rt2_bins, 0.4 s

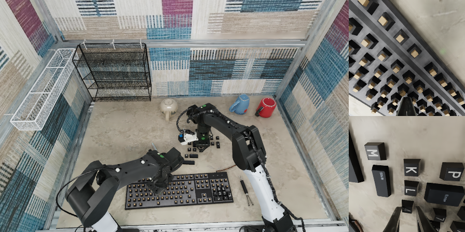R 381 -75 19, -16 0 -99, 98 -6 -16, 21. L 182 120 29, -3 1 -100, 74 -68 -3, 0. Camera -117 55 899, 63 0 -78, -2 -100 -2

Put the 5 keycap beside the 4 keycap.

0 104 121 161 128 129 131 182 128 128 128 128 128 128 255
